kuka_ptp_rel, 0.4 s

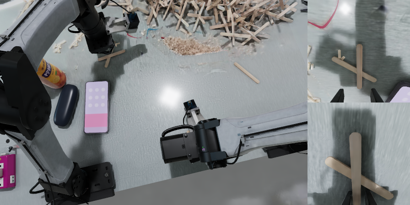R joints 86 95 49 -45 0 80, 18 -58 13, 0 -2 -100, 9 -100 2, 18. L joints -25 121 95 -65 0 60, 362 144 61, -2 1 -100, -100 -8 2, 35. Camera 11 6 707, 22 6 -97, -23 -97 -11

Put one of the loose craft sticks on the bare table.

R: PTP_REL {A1 0.01, A2 -0.42, A3 0.04, A4 -0.23, A5 0.01, A6 0.17}
R: GRIP(3.2)
L: PTP_REL {A1 1.29, A2 0.49, A3 -6.23, A4 6.77, A5 -0.01, A6 0.80}
L: GRIP(19.2)
